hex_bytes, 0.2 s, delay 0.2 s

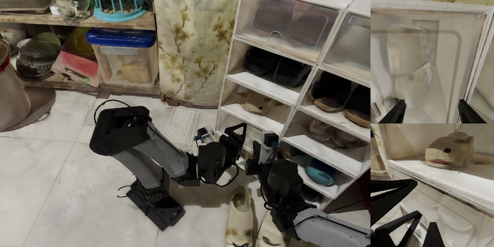R 221 592 443, -9 12 99, 100 0 9, 0. L 183 589 487, 61 -2 79, -1 -100 -2, 70. Camera 786, 0 74 67, 100 0 0

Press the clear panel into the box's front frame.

7FF7FA84580B7FF7FFFFF80080080080080080053B
